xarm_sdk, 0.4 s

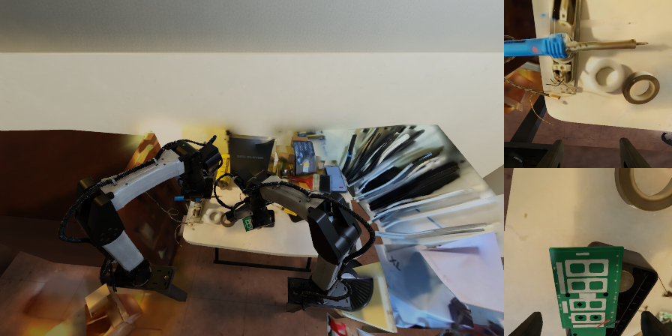R 226 -75 70, 1 2 -100, 93 37 1, 77. L 246 133 146, 0 0 -100, 10 -99 0, 46. Camera -126 -69 826, 62 3 -79, 8 -100 2
right.set_servo_cartesian([225.5, -74.7, 70.1, 179.2, -1.0, 112.0])
right.set_gripper_position(697)
left.set_servo_cartesian([246.3, 132.7, 146.2, -179.8, 0.1, 5.8])
left.set_gripper_position(411)

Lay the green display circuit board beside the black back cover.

right.set_servo_cartesian([223.8, -76.7, 54.8, 180.2, -0.4, 112.6])
left.set_servo_cartesian([246.0, 133.1, 146.2, -179.7, 0.2, 5.8])
left.set_gripper_position(405)
